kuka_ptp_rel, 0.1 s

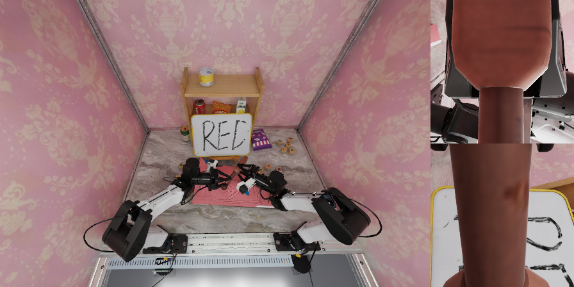R joints 32 85 21 64 -23 -75, 296 -47 192, 58 82 -2, 24 -14 96, 45. L joints -30 79 36 26 57 -87, 228 9 216, 2 -99 -16, 21 -15 96, 24. Camera -92 69 894, 62 0 -79, -1 -100 -1

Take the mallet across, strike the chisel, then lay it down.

R: PTP_REL {A1 -0.11, A2 -0.04, A3 0.29, A4 -0.02, A5 -0.61, A6 -0.41}
R: GRIP(70.1)
L: PTP_REL {A1 0.08, A2 -0.01, A3 0.02, A4 -0.04, A5 0.38, A6 0.23}
L: GRIP(0.0)
